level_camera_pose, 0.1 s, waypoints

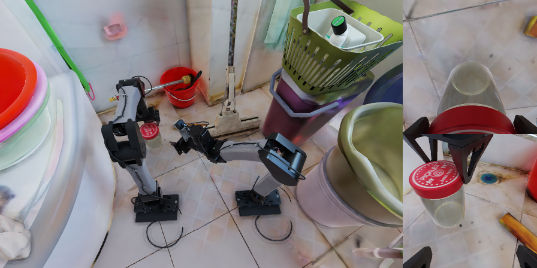R -122 695 440, -73 39 56, 61 0 79, 92. L -271 689 497, 0 100 0, 96 0 28, 88. Camera 862, -2 84 54, 100 2 0
R470674360427539556561500579092 L432672374500600500596500528088

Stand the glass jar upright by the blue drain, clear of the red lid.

R457676360419524554555501583092 L433672374500600499596500528072
